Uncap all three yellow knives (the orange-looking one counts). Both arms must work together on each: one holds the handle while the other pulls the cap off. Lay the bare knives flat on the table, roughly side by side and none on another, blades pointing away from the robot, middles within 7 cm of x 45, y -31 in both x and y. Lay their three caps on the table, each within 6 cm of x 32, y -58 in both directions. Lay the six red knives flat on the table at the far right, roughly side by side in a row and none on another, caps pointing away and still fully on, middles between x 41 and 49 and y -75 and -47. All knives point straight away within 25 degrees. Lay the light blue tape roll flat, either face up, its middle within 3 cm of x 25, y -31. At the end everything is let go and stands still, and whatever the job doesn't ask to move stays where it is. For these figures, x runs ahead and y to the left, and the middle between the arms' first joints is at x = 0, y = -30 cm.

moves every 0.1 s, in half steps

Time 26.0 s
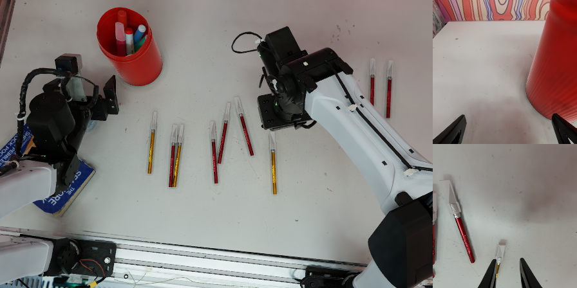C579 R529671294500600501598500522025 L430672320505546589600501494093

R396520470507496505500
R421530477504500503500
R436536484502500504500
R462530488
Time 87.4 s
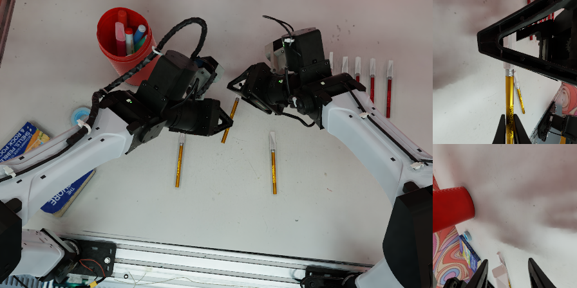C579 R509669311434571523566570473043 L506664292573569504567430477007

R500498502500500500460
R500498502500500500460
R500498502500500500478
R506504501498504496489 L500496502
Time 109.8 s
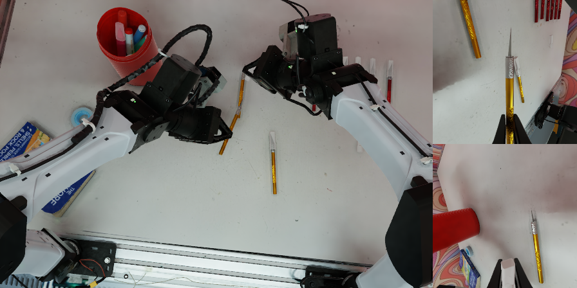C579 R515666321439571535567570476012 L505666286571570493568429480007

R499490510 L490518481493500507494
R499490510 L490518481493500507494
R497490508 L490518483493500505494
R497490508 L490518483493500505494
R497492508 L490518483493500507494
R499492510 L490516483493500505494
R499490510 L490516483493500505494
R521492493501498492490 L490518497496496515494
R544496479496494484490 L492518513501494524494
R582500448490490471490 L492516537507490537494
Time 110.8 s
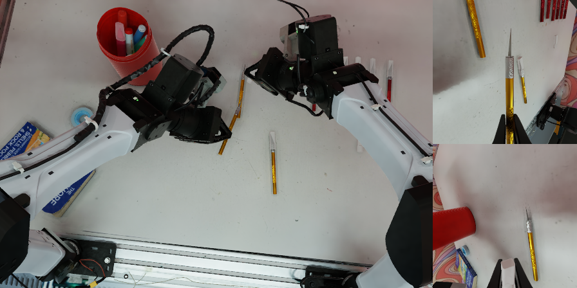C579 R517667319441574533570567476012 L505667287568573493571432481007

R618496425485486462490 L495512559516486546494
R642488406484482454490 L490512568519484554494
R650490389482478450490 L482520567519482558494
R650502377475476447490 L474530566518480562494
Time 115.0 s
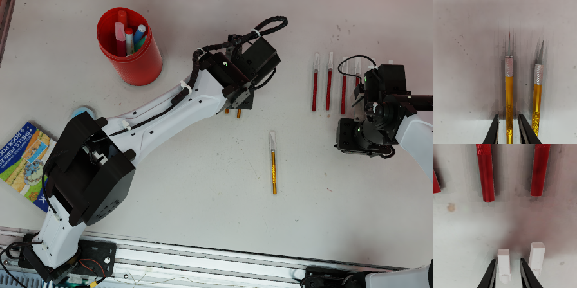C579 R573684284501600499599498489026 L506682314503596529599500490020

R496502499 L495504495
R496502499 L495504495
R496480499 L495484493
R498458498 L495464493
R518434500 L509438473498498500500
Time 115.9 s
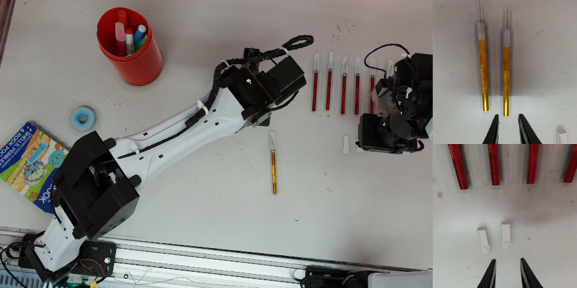C579 R581674282501600494599499488026 L515675300501596527599502490020

R513458506508496503500 L564446367503484494500
R501466510510496503500 L558462380505482493500
R500468516512498503500 L555474389505480493500
R502468520514500500500 L547494404503480494500
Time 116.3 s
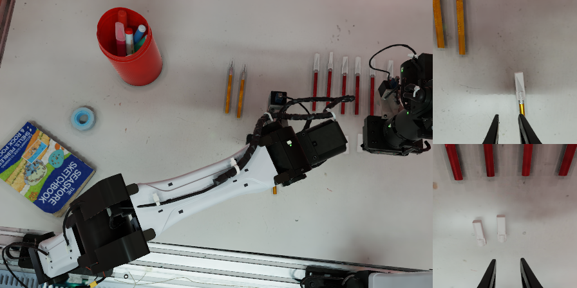C579 R582673281500600492600499490026 L527672279504596529600498492020

R502468520514502500500 L540512416503480496500
R503468522514502500500 L527530438502482500500
R501468522514502502500 L515540456500484502500
R501468522516502502500 L506524481500488502500
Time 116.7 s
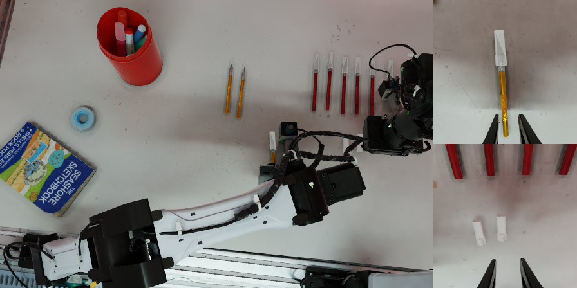C579 R582673280500600492600499490026 L533677267503596529600497498020

R501470522516502502500 L501506496502492500500
R503470522516502500500 L499496506504494500500
R503470522516502500500 L499494506
R503470522516502500500 L499494504
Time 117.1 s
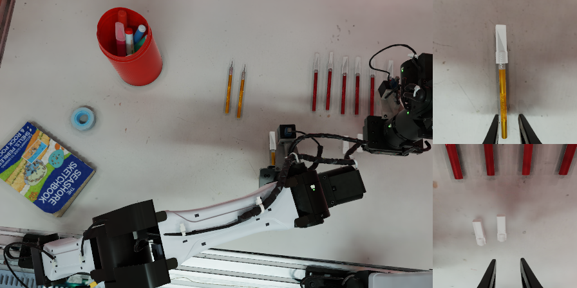C579 R582673280500600492600499490026 L533678267503596529600497501020

R501470522516502502500 L499494504
R501470522516502502500 L499494504
R503472522514502500500 L499494504
R502478520512502501500 L500494502
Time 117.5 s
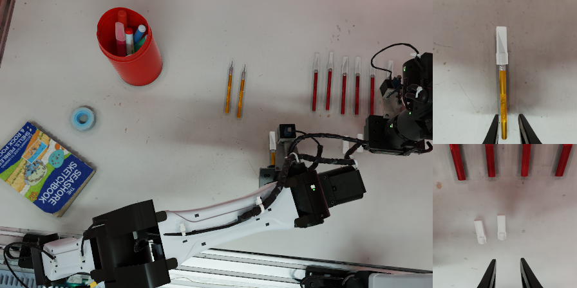C579 R582672281501600493600499490026 L533678267503595530600497501020

R502480520512502501500 L500494502
R502480518510502501500
R502480518510502501500 L496500499
R502480518510502501500 L494502499
R502482518510502501500 L494502499
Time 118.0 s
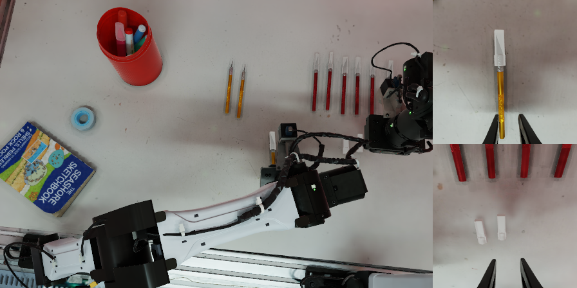C579 R582671281501600494600499490026 L534677267503595530600496501020

R502482518510502501500 L494502499
R502484516510502501500 L494502499
R501484512508502501500 L494502499
R501486512508502501500 L494502499
R501486512508502501500 L494502499
R501484512508502501500 L494502499
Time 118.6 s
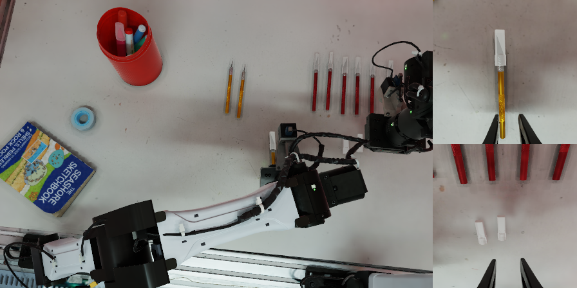C579 R582671282501600494600499490026 L533677267503595530600496501020

R501486512508502501500 L496502499
R501486512508502501500
R499486512508502501500
R499486512508502501500
R501484512508502501500
R501484512508502501500 L498508498
R499486512508502501500 L498512498498500502500
R499486512508502501500 L496516499
R499484512508502501500 L496522499499500504500
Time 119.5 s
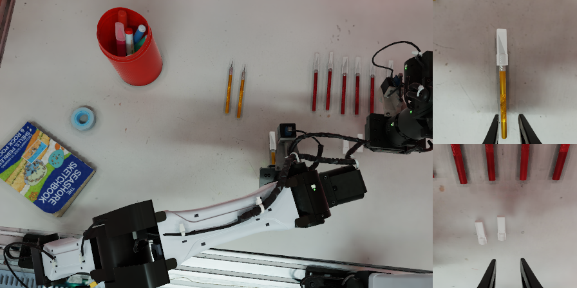C579 R582671282501600494600499490026 L533677267502595530600497501020

R501484512508502501500 L496526497497500506500
R501486512508502501500 L496528499497500506500
R501486512508502501500 L496528499497500506500
R499484512508502501500 L498522498
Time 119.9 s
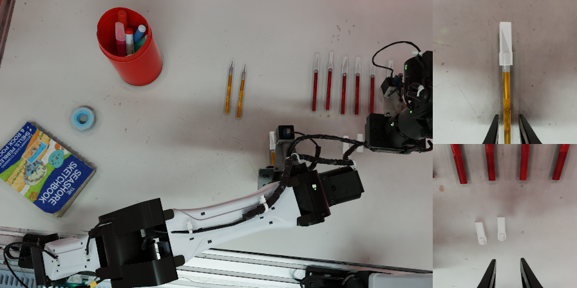C579 R582671282501600494600499490026 L532681267499596529600501501020

R499484512508502501500 L498516498499500504500
R501486512508502501500 L498518498
R501486512508502501500 L496522499499500504500
R499486512508502501500 L498522498
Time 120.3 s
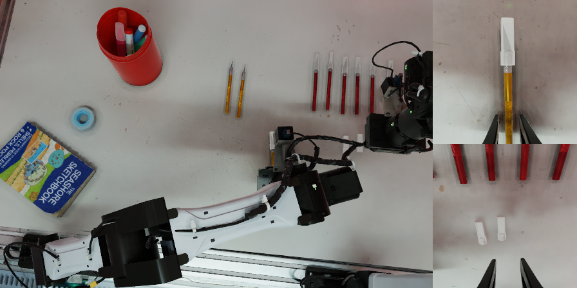C579 R582671282501600494600499490026 L532683267497596529600502501020

R499486512508502501500 L496522499499500504500
R501486512508502501500 L496526499497500506500
R501486512508502501500 L496528499497500506500
R499486512508502501500 L500500500500500500500
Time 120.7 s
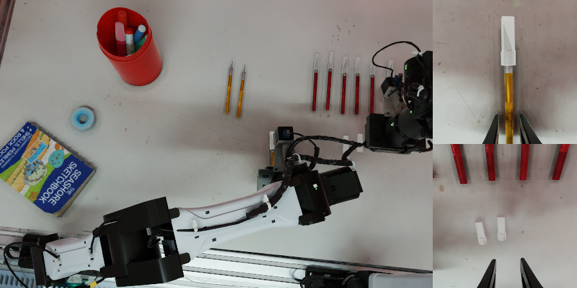C579 R582671282501600494600499490026 L532683267497596529600503501021

R499486512508502501500
R501486512508502501500
R501486512508502501500
R482482520511504507500 L500500500
R465478526512506515500 L500498500
R434472538515510524500 L500498500500500500479
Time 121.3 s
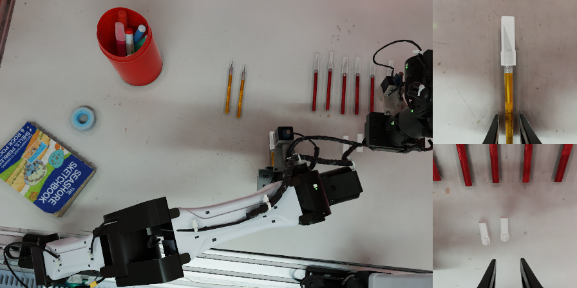C579 R580670283498600496599502489026 L532683267497596529600503501014

R407468548514512533500 L500498500500500500479
R382466553515514540507 L496478502500500500493
R370468554514518547507 L495458505500500500494
R364472555510520551507 L477442523496508484494
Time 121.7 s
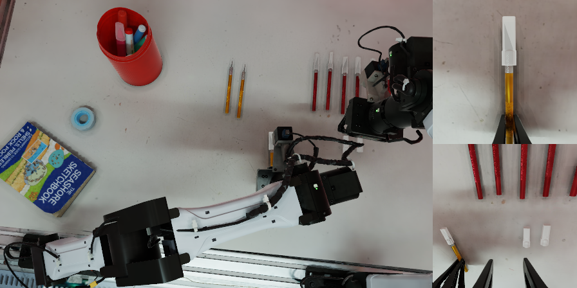C579 R564665289481598504597520485033 L530683267495596528600504501007

R360476559511522553500 L465428543494514465494
R359474566511522555505 L451422560491522443494
R359472566511522557500 L467414579492528422493
R359468570513522557500 L486420582493534410493
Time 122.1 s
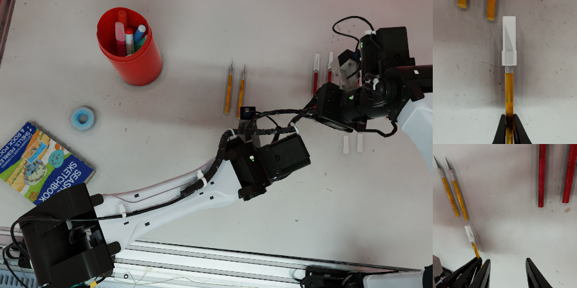C579 R545662296459591510588542478038 L514677275512597522599488498007

R358466572513522557500 L499428577495542408493
R364470571515520555505 L503432570497546408493
R371476568513518553505 L502426566498548405494
R392492560509514541500 L507422556501546413493
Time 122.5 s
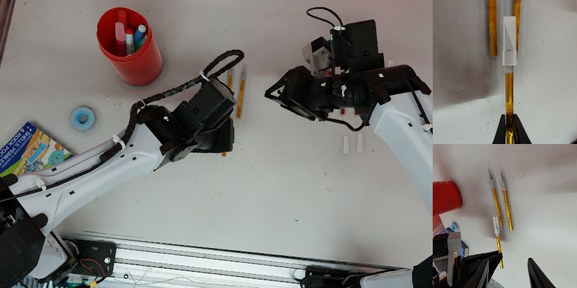C579 R526658304441579519574562475043 L503674288546588511589454492007

R409510549506510530500 L512418547506544419493
R424528540504508520500 L527424523511538438493
R432536535504504514500 L536432502513532456493
R443538529503504510500 L539440491512524468493
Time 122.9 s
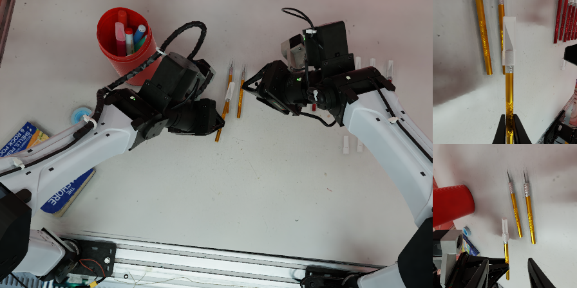C579 R515663308436574521569567472043 L502671293565576505576436485007

R451538528505502507500 L532448494511518474493
R466524522505502505500 L528452497511514478494
R478512519507502505500 L524454499512512480493
R486506516506502503500 L524454499512512482493
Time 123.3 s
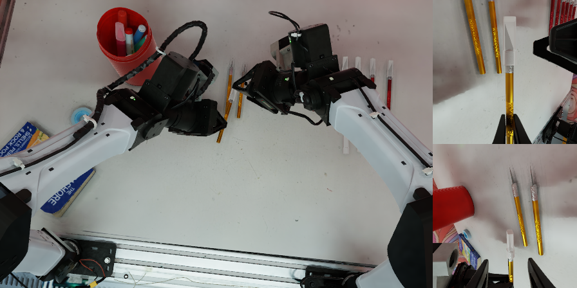C579 R512666310435573521567568472043 L503670293566575503574435484007

R488504514506502503500 L522456499512510482493
R489506509 L522456501512510482493
R489506509 L522456501512510482493
R489508507 L522456501512510482493
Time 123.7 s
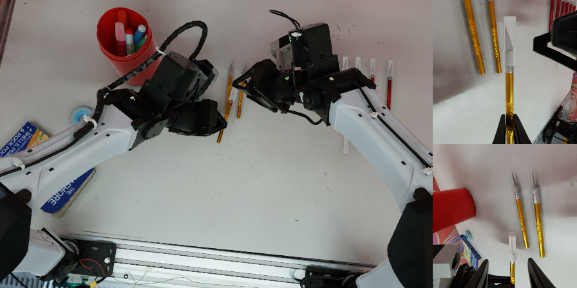C579 R512665311435572523567569472043 L503670293567575503574435483007

R489508507 L522456501512510482493
R489508507 L522456501510510483493
R489508505 L522456501512510482493
R489508505 L520460500510508485493
R489508505 L518462500508508485493
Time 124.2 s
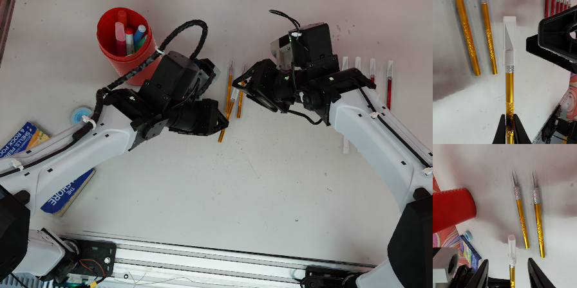C579 R511665311435572523567569472043 L504669293568573503572433481007

R491508505 L516466500508508487493
R489508505 L514468500508506487493
R491508505 L514468500508506487493
R493508505 L514468500507506489493
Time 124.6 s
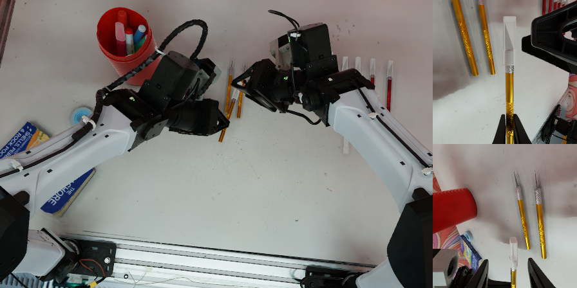C579 R511665311435572523567569473043 L504668293569573503572433481007

R495508505 L514470500507506489493
R494508503 L512470501507506489493
R494508503 L512470501507506489493
R494508501 L512470501507506489493
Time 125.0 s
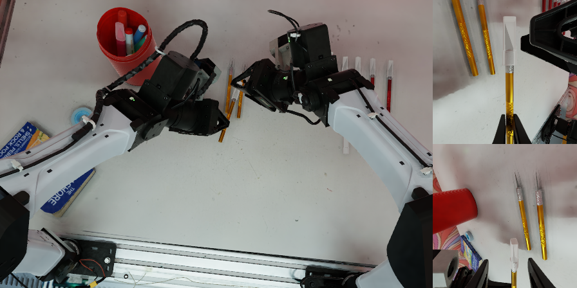C579 R511665311434572524566570473043 L504668293569573503572433481007

R496508500 L514470500507506489493
R496508502 L512470501507506489493
R496508502 L512472501507506489493
R496508502 L510474501505504491493
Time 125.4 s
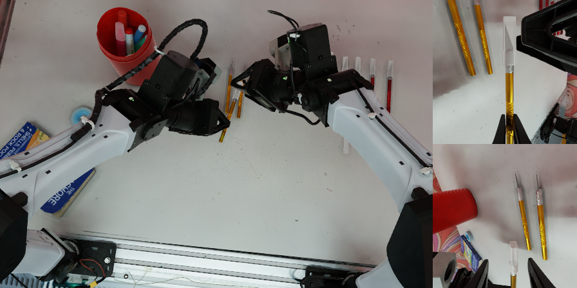C579 R511666311434572524566570473043 L504667292570572503571432480007

R496508502 L510476503505504491493
R496506502 L510476503505504491493
R496506502 L510476503505504491493
R496508502 L510478503505504491493
R496506502 L510478503505504491493
R496506502 L510478503505504493493
R496506502 L508478503505504493493
R496506502 L508478503505502493493
R496506502 L508478503505502493493
R496506500 L508478503505502493493
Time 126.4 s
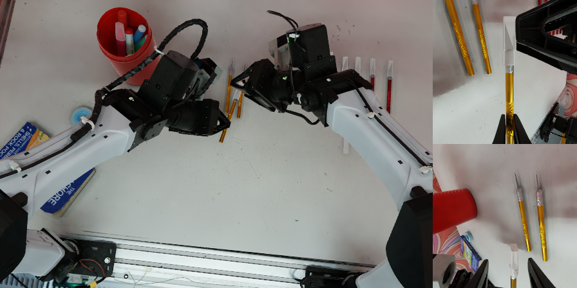C579 R510666311434572524566570473043 L504667292570571503570432480007

R498504500 L508478503505502493493
L508478503505502493493
L508478503505502493493
L508480503505502493493
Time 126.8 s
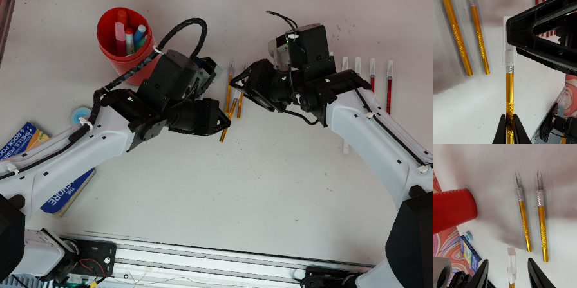C579 R510666311434571524566570473043 L505666292571571503570431479007

L508486503503502494493
L506492501
L504496501
L504498500
